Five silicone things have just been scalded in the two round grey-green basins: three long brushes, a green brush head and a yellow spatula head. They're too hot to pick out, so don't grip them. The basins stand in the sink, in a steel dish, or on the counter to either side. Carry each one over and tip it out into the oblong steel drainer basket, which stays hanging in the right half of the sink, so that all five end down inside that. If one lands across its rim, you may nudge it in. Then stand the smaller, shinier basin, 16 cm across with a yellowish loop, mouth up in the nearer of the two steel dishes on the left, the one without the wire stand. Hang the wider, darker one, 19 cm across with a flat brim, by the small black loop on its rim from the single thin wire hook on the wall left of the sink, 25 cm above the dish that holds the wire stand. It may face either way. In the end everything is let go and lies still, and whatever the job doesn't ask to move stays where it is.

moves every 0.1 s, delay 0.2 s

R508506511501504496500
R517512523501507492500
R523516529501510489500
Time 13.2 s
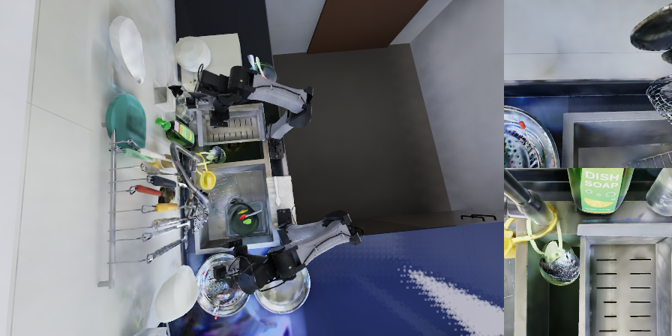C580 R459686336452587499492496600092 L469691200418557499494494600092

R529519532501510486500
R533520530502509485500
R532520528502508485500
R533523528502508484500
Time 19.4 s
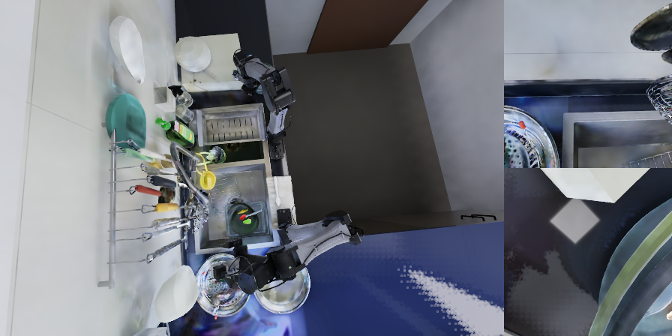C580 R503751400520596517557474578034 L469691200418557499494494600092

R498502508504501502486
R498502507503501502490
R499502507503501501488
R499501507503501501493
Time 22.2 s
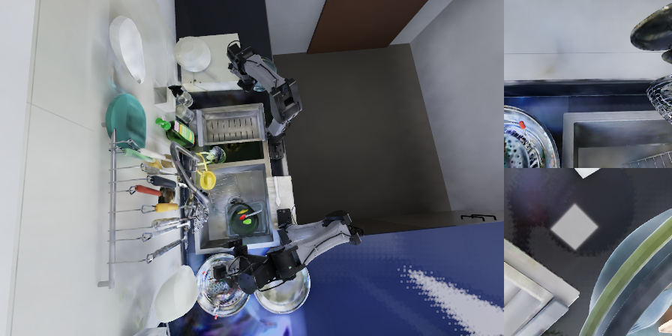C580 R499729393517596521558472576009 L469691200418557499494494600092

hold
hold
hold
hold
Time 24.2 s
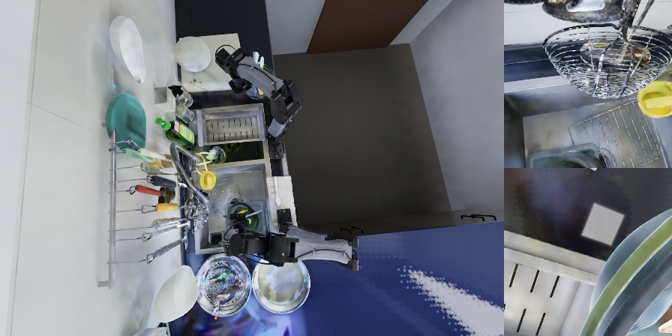C580 R490723383518597519586476544009 L472695227431570517509485598092

R491507480493516501492 L507501524503497493500
R490507479493518501492 L507502526503497493500
R487508476493519500492 L508502536503499492500
R490508480493516500492 L506501526503498494500
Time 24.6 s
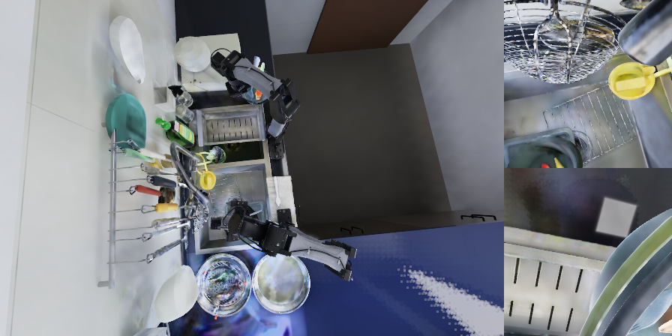C580 R485724378517597515593479530009 L474697241439575523513481597092

R491508480493517499492 L506501525502496494460
R491507479493518499492 L507501527502496494460
R488507476492519498492 L508502537502498493470
R492507478492515498492 L505502526502497494491
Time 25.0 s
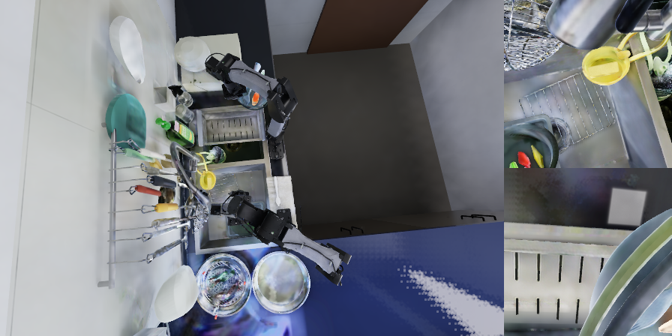C580 R481724374517598512597481517009 L477698252445579527515477596053

R493508478492516497492 L505503524502496494495
R493507477492518497492 L505503527502496494500
R490507474492519496492 L507503537502498493500
R493507477492516496492 L505503528501498494500
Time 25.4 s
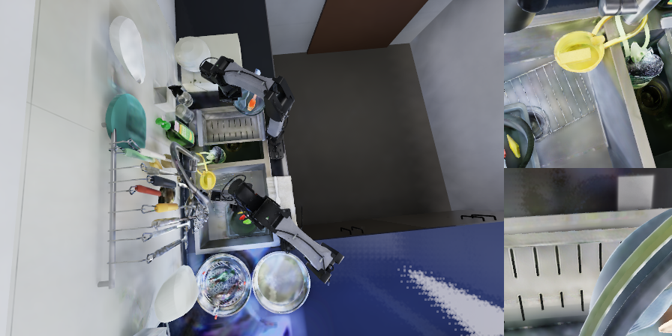C580 R476725371517598509598483505009 L478700262451582530515475596044

R494507477492517496492 L504505526501497494500
R495506476491518495492 L503505528501497493500
R492506474491519495492 L504506537502498492500
R495506476491516494492 L503506529501498493500
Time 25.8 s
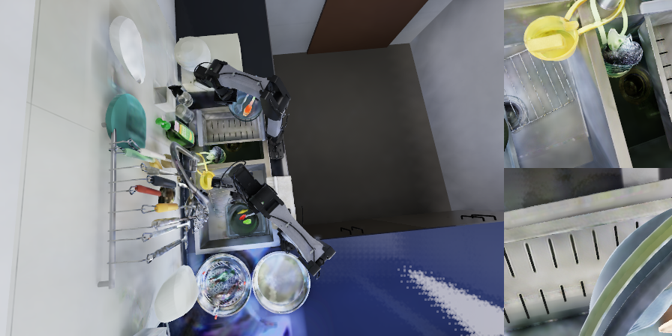C580 R471726367516598506598484491009 L480702273457584532515472595044

R496506476491517495492 L503508529501499492500
R496505475491518495492 L502507533503499492500
R493505473492519496492 L502509542504500490500
R496505476492515495492 L504510533503500491500
